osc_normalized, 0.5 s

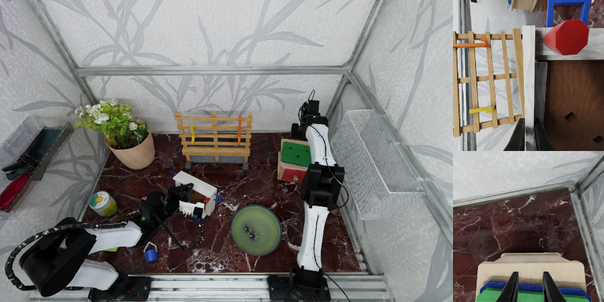R 587 -395 154, 54 -10 -83, -18 -98 1, 23. L 322 81 142, 81 -54 -25, -22 12 -97, 8. Camera -111 -71 898, 63 1 -78, 0 -100 -1

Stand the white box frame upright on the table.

[-0.001, -0.002, 0.002, -0.001, -0.004, 0.000, 0.52, 0.008, 0.003, -0.120, -0.035, -0.072, -0.030, 1.00]
